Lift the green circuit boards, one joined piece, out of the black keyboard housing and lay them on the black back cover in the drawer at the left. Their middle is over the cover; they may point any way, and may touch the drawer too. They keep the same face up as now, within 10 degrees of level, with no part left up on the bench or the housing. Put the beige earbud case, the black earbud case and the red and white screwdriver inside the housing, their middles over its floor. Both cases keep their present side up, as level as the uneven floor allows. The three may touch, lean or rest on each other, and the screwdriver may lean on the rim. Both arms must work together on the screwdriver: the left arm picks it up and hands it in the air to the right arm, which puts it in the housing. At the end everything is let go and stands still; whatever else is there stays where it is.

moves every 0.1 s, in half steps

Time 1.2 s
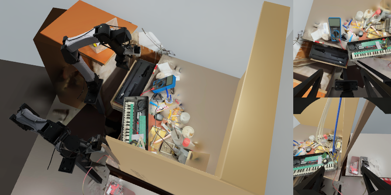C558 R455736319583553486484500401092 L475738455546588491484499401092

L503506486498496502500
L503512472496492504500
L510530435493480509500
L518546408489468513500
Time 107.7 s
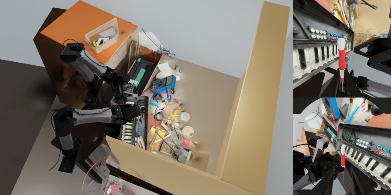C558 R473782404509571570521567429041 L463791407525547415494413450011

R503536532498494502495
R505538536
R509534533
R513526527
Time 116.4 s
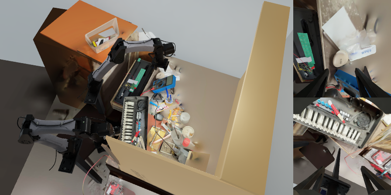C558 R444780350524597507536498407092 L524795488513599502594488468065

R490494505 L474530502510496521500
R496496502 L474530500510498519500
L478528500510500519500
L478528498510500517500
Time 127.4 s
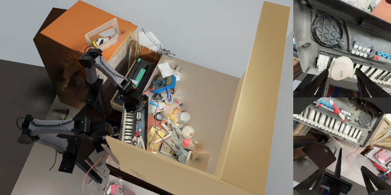C558 R442780350523597509534501406092 L474804415507600499527497404067

L496524498
L494524499
L496522500
L498512500
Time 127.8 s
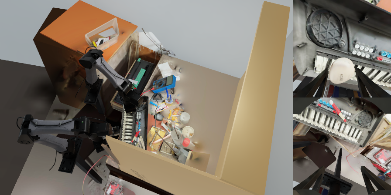C558 R442780350523597509534501406092 L473806414506600500526498403067

L502504500
hold
hold
hold
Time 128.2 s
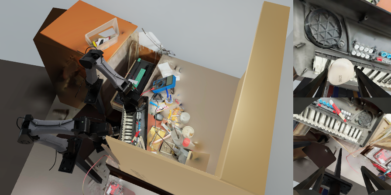C558 R442780350523597509534501406092 L473807414507600500526498404067

L500500504
hold
hold
L500490502
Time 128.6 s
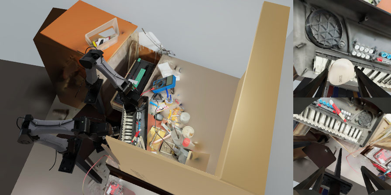C558 R442780350523597509534501406092 L473807414507600500527498404067

L500480502
L502454500500502498500
L504428498
L531418485502516482500
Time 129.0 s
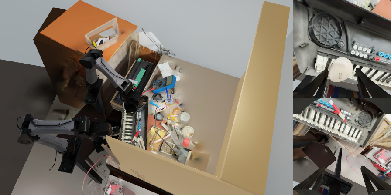C558 R442780350523597509534501406092 L474804414508600500526498404067

L552418475505528467500
L571428467510544453500
L591434459511552443500
L610434452508558433500
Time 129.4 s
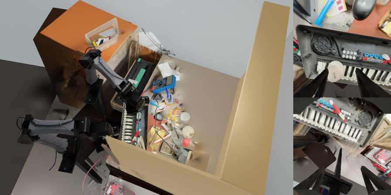C558 R442780350523597509534501406092 L481799410524597503508501400067

L625432444505560427500
L626444450504552433500
L620460457505546441500
L612488471504532459500
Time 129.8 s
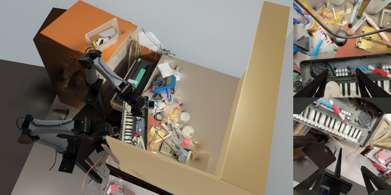C558 R442780350523597509534501406092 L496794403549587496485503401067

L607516484503522472500
L596522495502512482500
L592508493498508482500
L579484485494508482500
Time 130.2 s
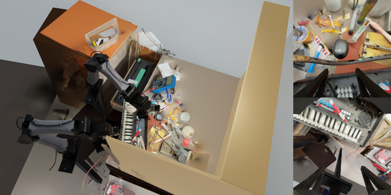C558 R442780350523597509534501406092 L505801403552586496481507402067

L561488488495506486500
L547478490495506486500
L541468488493506487500
L537468489493506487500
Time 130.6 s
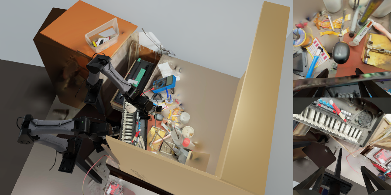C558 R442780350523597509534501406092 L508804403552585497480509402067

L535468489493504489500
L535470489493504489500
L535470489493504489500
L529474491493504491500
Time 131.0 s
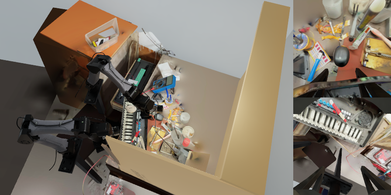C558 R442780350523597509534501406092 L511802402555584495479508402067

L517486492495504494500
L505496493
L499500494
hold
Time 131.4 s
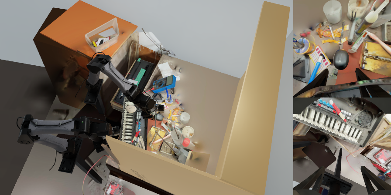C558 R442780350523597509534501406092 L513800402557582493478507403067

hold
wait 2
L504506500
L510512499
L522526500
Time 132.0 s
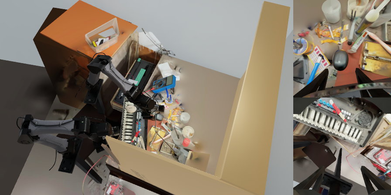C558 R442780350523597509534501406092 L514802401556582493478507403067

L530534501
L532536503
L530532503
L524520502
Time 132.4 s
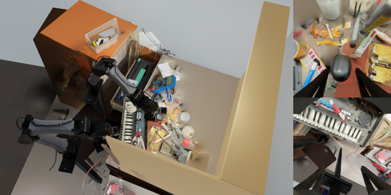C558 R442780350523597509534501406092 L518808402555583493478507403067

L522514500
L516508501
L514506501
L508502501
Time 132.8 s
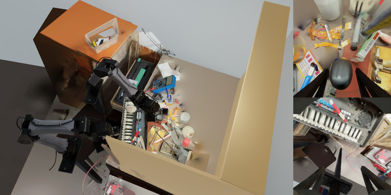C558 R442780350523597509534501406092 L520810401556583493478507403067

L506500503
L504498504
L504498504
L502500504
L502500504
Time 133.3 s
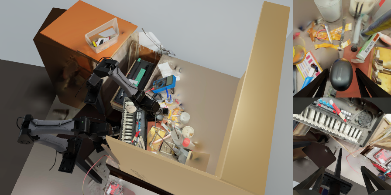C558 R442780350523597509534501406092 L520810401556582493478506403067

hold
hold
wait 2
L500500500500500500495
L498500500500500500495
